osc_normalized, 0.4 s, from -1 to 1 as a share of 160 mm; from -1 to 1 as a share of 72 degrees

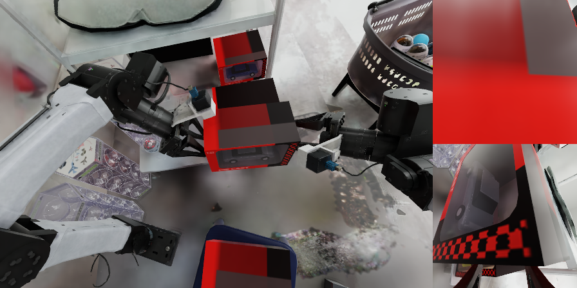R 326 -39 495, 19 91 -38, 64 18 75, 50. L 256 159 499, 0 -70 -71, -91 -30 29, 50. Camera 95 24 916, 36 22 -90, 26 -96 -13

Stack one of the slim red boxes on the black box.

[0.487, 0.138, -0.169, -0.002, 0.027, 0.020, -0.07, 0.509, 0.081, -0.138, -0.001, 0.026, 0.017, -0.05]
